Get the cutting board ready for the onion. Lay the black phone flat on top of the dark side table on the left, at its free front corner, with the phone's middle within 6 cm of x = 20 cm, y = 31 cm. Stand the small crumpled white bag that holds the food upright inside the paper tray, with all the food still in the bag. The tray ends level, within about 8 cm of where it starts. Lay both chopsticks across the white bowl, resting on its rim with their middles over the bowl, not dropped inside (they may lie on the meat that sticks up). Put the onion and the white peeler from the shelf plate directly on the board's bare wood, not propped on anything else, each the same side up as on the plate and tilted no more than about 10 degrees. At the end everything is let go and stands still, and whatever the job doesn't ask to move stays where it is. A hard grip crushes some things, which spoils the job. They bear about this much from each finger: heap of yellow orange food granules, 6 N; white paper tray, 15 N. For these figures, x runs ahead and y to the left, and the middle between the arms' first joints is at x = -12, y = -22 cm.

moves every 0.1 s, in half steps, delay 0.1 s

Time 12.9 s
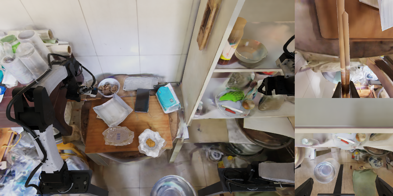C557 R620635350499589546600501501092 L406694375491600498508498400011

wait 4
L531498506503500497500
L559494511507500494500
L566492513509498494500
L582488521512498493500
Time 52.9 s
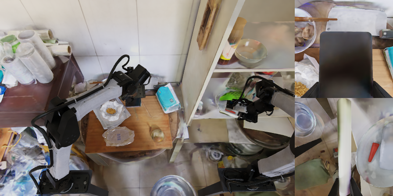C557 R615698351484598514531491595015 L480677375497587549599498510075

R444484459506512492500 L423442469508470498490
R441486464506514492500 L423442469508470498490
R439488465507514494500 L424444471508470498490
R436490470507516494500 L423444469508470498490
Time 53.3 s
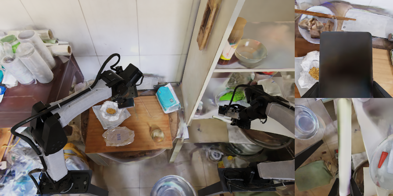C557 R603695342486598517531488594015 L471669369491586549597497522075

R433490474507518494500 L423444467508470498490
R432490479507518494500 L423448469508470498490
R433492483507520494500 L423448469510470497490
R432492485507522496500 L423450469508470498490
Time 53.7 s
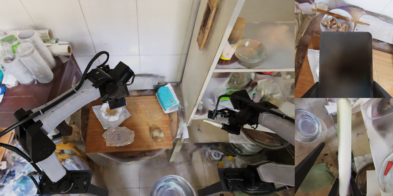C557 R590694336488597519531486594015 L461661363486586550594495535075

R430492488507522496500 L423452467508470498490
R429492496510522497500 L421454469508470498490
R423490506512522497500 L418458470506470500490
R419488515512522497500 L416460473506470500490
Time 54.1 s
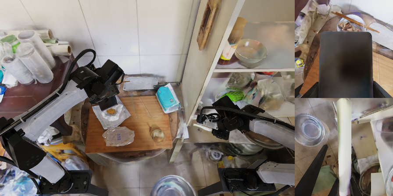C557 R577694331490598519534485593015 L451653358481585549588492547075

R412482528514520498500 L415466475506468500490
R410480535517520502500 L413468476504466501490
R408482537517518502500 L411472476504468501490
R410484543516518500500 L410476483505468503490
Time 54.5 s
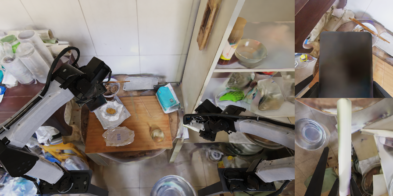C557 R564694331493598521537483591015 L439647354475585547579490560075

R408484550516516500500 L409476483505468503490
R410484551517514502500 L408482481501468504490
R411486553517512502500 L407488486501468504490
R409488555517512502500 L408490489501468504490
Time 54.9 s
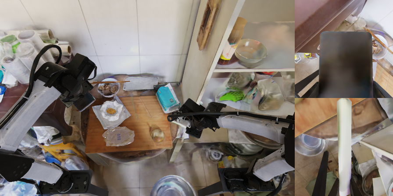C557 R551694335495597524541480589015 L425644352468584543568489573075

R410490557515510500500 L408492489499468504490
R412490557515510500500 L408496488499470504490
R414492556515510500500 L408496489499470504490
R413492554515508500500 L411496491499472504490
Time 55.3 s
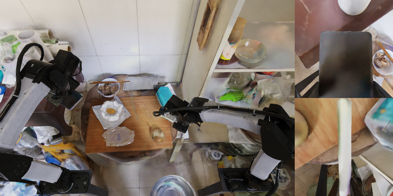C557 R537694342496596528544477587015 L411643351461585536554489584075

R413494552514508498500 L413500490497472505490
R413494552514508498500 L413500492497472505490
R413496552516508500500 L414500494495474505490
R422504548515508500500 L415502498495474503490
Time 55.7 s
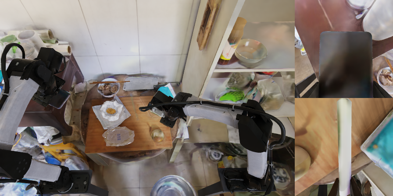C557 R524695349497595530545474586015 L397643350455584529538489592075

R431510543515506500500 L416502502495476503490
R444522538512506499500 L426508503492480502490
R451532534512506499500 L437514504492484502490
R467524525510504499500 L462512506492492502490
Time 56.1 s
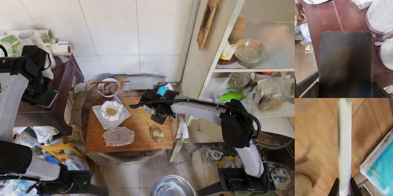C557 R515698354497595533547472584015 L384643349451585520523491597075

R474526519510504499500 L471518506492494500490
R473522522511504501500 L475522507491496498490
R473526522511504501500 L474524505491496498490
R478522518511502501500 L481522505491500498490
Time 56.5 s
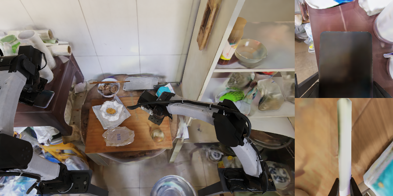C557 R513703356499595533547472584015 L380646349450585515518494598075

R479518516511502501500 L488524503491502498490
R483514515510502499500 L490526503489502497490
R487522512508502498500 L492532500489502497490
R487526512508502498500 L492536500486502495490
